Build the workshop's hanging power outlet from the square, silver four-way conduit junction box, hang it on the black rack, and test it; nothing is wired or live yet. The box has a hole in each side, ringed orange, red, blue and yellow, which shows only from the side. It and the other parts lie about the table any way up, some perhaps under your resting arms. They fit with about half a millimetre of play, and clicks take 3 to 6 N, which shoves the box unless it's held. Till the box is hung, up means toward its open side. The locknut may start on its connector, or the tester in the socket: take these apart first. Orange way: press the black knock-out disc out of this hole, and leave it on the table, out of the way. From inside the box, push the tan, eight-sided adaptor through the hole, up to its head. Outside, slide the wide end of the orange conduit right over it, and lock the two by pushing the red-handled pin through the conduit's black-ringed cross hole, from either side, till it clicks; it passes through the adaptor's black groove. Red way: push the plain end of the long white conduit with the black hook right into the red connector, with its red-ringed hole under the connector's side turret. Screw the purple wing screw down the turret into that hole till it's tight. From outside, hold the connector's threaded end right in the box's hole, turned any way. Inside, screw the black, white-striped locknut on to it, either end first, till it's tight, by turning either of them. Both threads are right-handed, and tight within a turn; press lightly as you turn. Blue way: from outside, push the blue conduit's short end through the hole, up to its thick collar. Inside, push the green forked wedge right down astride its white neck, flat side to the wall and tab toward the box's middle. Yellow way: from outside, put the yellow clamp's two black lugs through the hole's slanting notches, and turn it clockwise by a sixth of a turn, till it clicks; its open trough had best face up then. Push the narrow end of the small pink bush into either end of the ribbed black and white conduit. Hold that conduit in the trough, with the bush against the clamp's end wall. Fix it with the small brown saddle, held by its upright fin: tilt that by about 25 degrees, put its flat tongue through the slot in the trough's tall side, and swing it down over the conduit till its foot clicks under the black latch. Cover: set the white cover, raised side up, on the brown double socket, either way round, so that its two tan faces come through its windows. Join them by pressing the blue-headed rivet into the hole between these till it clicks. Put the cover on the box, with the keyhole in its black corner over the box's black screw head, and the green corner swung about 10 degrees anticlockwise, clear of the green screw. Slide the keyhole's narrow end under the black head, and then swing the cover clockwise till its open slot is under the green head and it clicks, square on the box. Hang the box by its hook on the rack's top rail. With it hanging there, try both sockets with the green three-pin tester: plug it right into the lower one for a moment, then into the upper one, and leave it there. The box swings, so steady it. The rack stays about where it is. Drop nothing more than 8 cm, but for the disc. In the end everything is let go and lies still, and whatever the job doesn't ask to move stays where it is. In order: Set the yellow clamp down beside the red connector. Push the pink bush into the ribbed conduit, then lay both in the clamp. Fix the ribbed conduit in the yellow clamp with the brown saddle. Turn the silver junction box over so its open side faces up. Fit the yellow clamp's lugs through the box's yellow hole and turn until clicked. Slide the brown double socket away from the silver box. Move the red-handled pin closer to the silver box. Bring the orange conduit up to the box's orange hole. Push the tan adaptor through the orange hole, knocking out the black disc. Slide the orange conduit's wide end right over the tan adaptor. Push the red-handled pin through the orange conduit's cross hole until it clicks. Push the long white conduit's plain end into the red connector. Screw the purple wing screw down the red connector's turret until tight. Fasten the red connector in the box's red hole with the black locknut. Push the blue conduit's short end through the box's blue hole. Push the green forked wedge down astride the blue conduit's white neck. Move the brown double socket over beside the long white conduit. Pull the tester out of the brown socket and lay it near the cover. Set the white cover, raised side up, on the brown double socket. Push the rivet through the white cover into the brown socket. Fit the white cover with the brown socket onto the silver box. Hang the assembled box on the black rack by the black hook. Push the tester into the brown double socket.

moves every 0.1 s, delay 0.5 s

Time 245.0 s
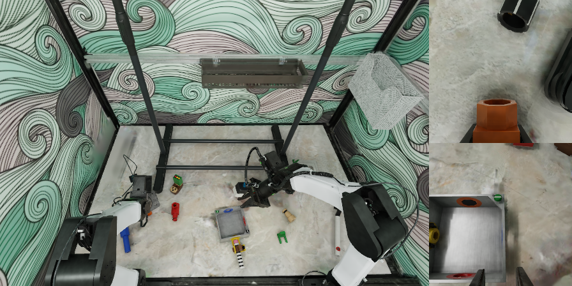C551 R528692330431571487481499598025 L433710339477587544588499547031

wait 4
L500488499
L500476499
L506465500500502500490
L512456506501504500490
L523457508502508500490
L532462506500511500490
L537469503499513500490
L539471504500513500490
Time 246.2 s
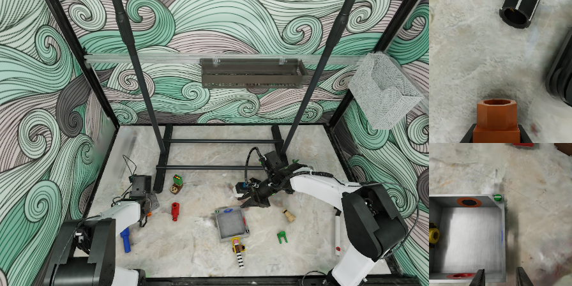C551 R528692330431571487481499598025 L433709338478587543588500547031

L538473506501513500490
L540475508502514500490
L542478510502514500490
L543481510502515501490
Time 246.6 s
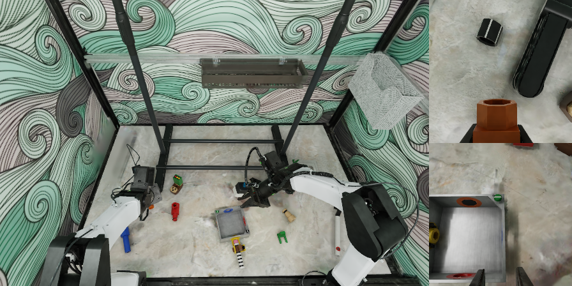C551 R528692330431571487481499598025 L440696341482586547592498539031

L544490511502515501490
L544496510501515501490
L542499511502515500490
L544500515504515499490
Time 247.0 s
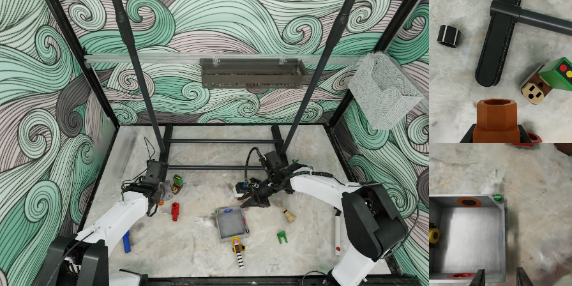C551 R528692330431571487481499598025 L452690343489586549597498525031

L545502518506515499490
L545503519506515498490
L544507519506514498490
L543509520507514497490
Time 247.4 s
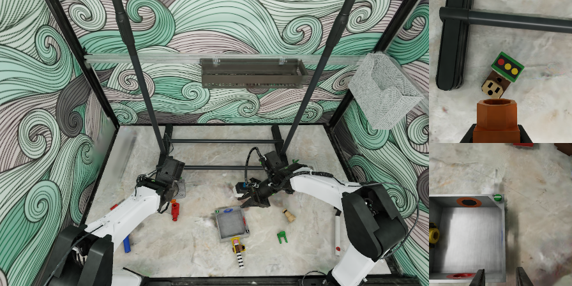C551 R528692330431571487481499598025 L466690345496587549600500509031

L543511520507514497490
L537517518507511497490
L532522517507509497490
L523518515507506497490
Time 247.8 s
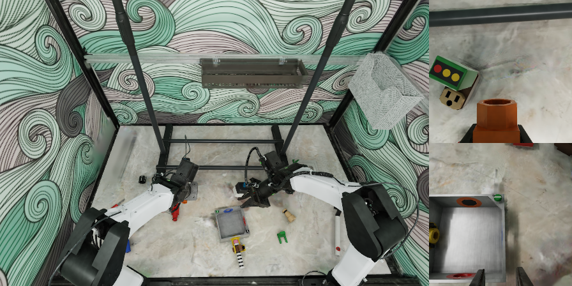C551 R528692330431571487481499598025 L477695347503588548600501493031

L515515511506503497490
L510506507505502497490
L509499506504502497490
L507499503503502498490
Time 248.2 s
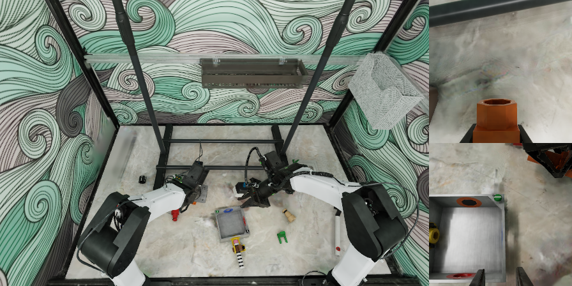C551 R528692330431571487481499598025 L487704349508587548598501481031

L506499502
L505499501
L505499501
L504500500501501500523
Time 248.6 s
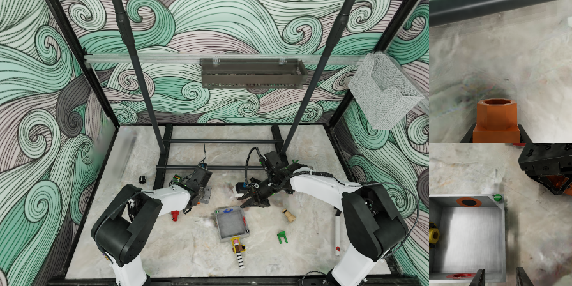C551 R528692330431571487481499598025 L490709352511585551598500478031

L503500499500501500523
L502501499500500500520
hold
hold
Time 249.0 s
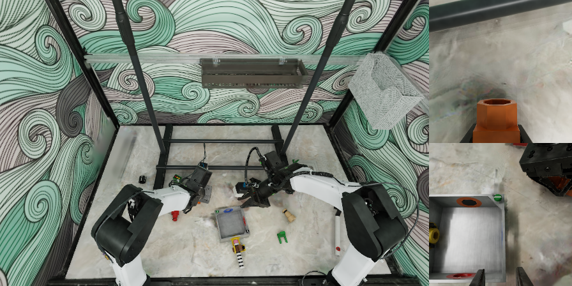C551 R528692330431571487481499598025 L490709353512585552598499478031

hold
hold
hold
hold
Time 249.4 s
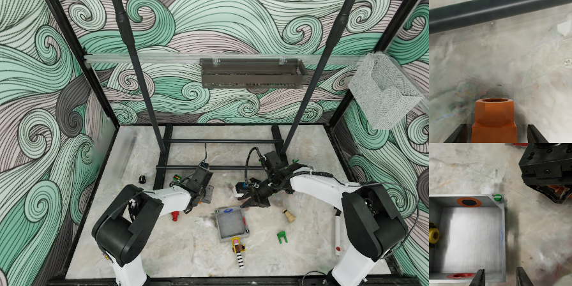C551 R528692330431571487481499598025 L491709353513584552597499477053

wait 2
L498494496
L497488492
L495478486
L494466482
L493461481503499499500
L492465480505499499500
L490483477509498498496
L490497476514498497500
L492503479520498495493
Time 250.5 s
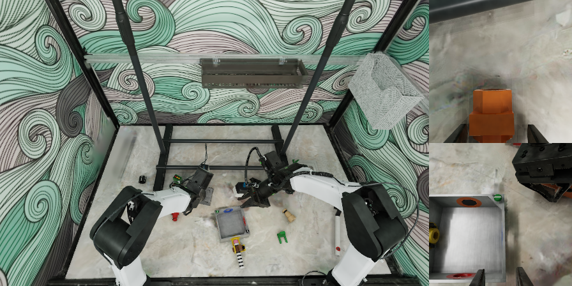C551 R528692330431571487481499598025 L491708350513585551597499476053

L496496489525498493495
L502483503524497491500
L506476511524497489500
L507474512523497489500
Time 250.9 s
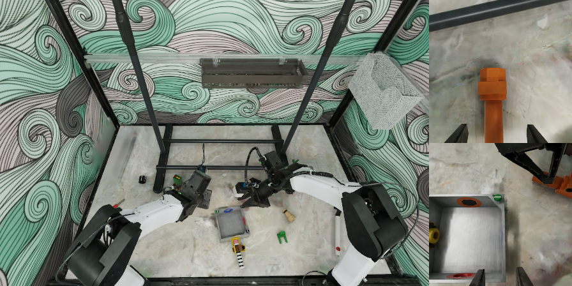C551 R528692330431571487481499598025 L490699344515582555597499475052

L505479507521497490500
L504482505518497492500
L504481508515497492500
L503484507513497493500
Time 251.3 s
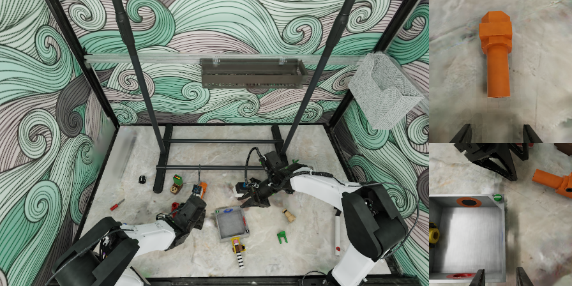C551 R528692330431571487481499598025 L486707332515574565597503474045

L502487504513498493500
L501490500513498494500
L501490502511498495500
L503485506509498495500
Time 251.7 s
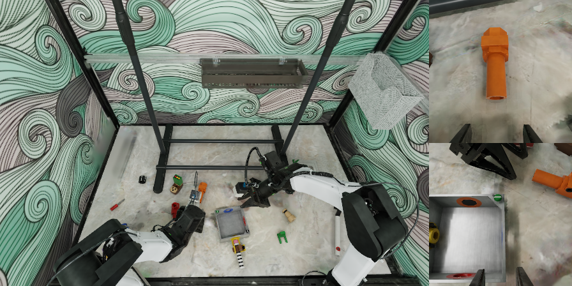C551 R528692330431571487481499598025 L486706332519563576597502475045

L504482509508498495500
L503485508506499496500
L503488506505499497500
L502490505504499497500
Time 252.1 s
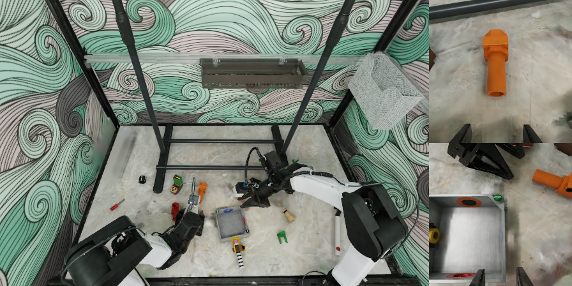C551 R528692330431571487481499598025 L486707330520557580597502475045

L501492504503499498500
L501494503
L501496502
L501496501
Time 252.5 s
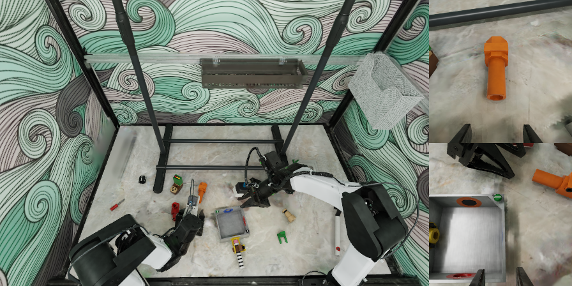C551 R528692330431571487481499598025 L486705331520552583597500476045

L501497501
hold
hold
hold
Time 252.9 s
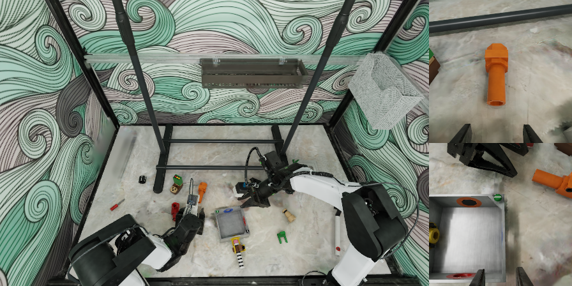C551 R528692330431571487481499598025 L486703332520550584597499477045

hold
L501506509
L501509516
L502510516
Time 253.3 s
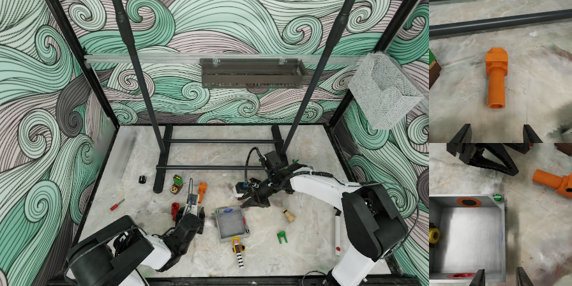C551 R528692330431571487481499598025 L486702332521549585597498477045

L504507516
L507504514
L507504514
L505505512
L504505510
L504505509
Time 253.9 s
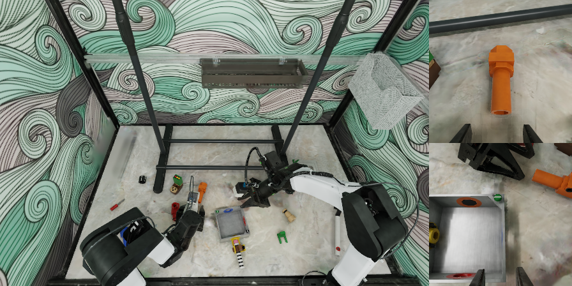C551 R528692330431571487481499598025 L486705335518551584598500479045

L504505510
L504505510
L503505507
L502504504
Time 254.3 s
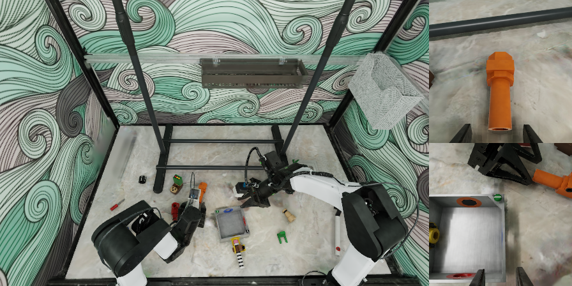C551 R528692330431571487481499598025 L487707339519550585598500478045

L502503502
L501503501
L501503501
L501503501
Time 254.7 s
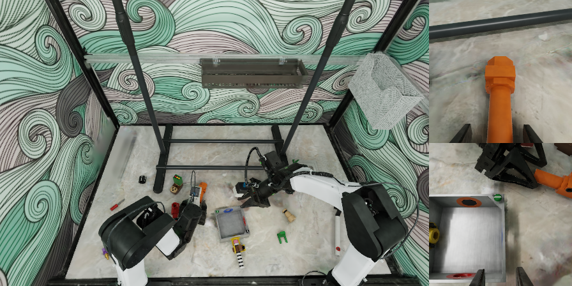C551 R528692330431571487481499598025 L488708341519549585598500478045

L501503501499500500460
L501502501500500500460
L500501501500500500477
L500501500500500500479
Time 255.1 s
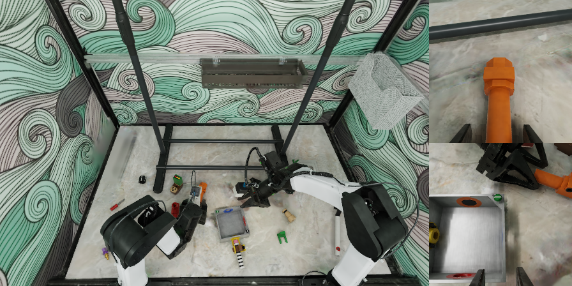C551 R528692330431571487481499598025 L488708342520549585597499477045

L500501499499500500479
L500501499499500500479
hold
hold
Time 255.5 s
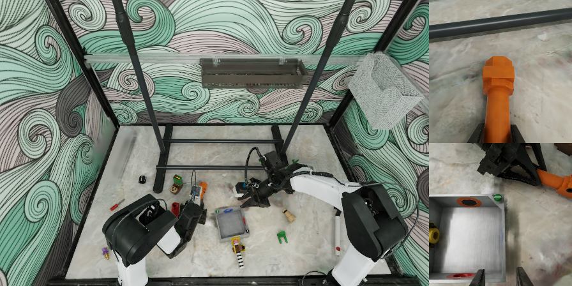C551 R528692330431571487481499598025 L488708342520549585597499477022

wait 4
R506501498499504498500 L499491499
R512502497498508497500 L499482499
R522503494498515496506 L499475499
R529499495499520495506 L499472500
R532496497500523495509 L498484500
R531496501500524494506 L498495499
R532499500499525494507 L497502499
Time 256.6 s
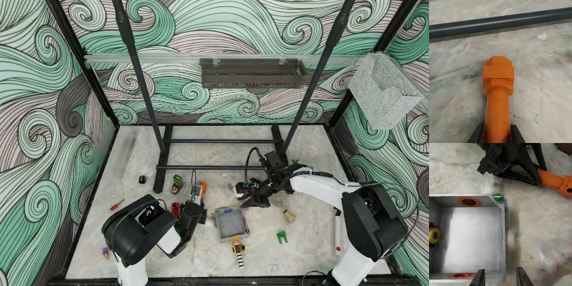C551 R528693330432572487482501598025 L488708342521550584597499477022

R532501499499525493500
R534502499499525493506 L500497502
R534501500499526493500 L501496503
R535501499499526493506 L501495503
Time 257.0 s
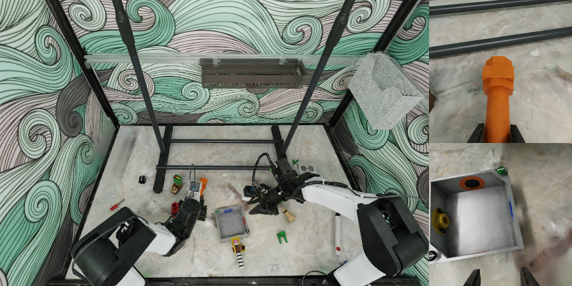C551 R537694326434575496499505600034 L489699342522549585597498476022

R535502498498526493505 L501495503
R535502497498525493507 L501495503
R536504496497526493500 L500496502
R537505493496525493500 L500496502
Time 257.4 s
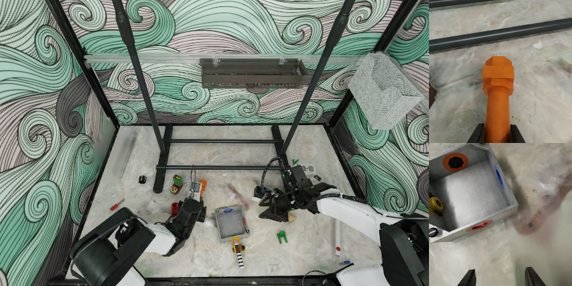C551 R547695324441580509523506597042 L488701341520552583597500476022

R537505492496525492500 L500497502
R537505491496525492500 L500497501
R535505491497524492500 L501497501
R528505492497519494500
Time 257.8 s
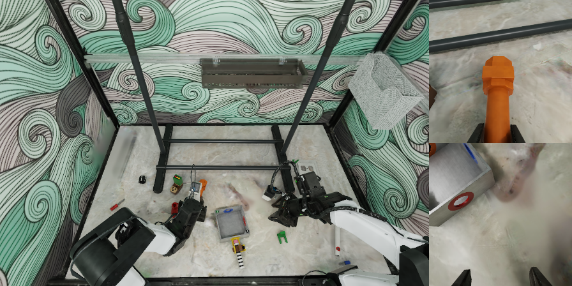C551 R558695323449584521546506589049 L488701342521551583597500476022

R524504493497516495500
R521504495498514495500
R520504495498513496500
R518503495499512496500
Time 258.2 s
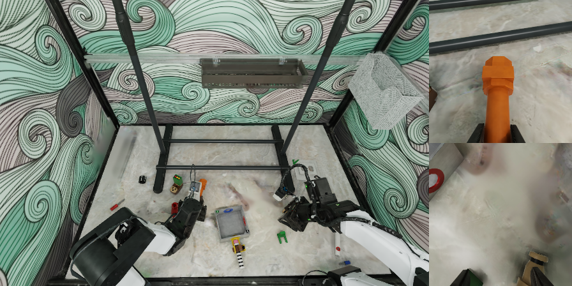C551 R568696321461587529566504575050 L488700342521551584597499477022

R515502496499510497500
R513502496499509497500
R513502496499508497500
R513502496499508497500
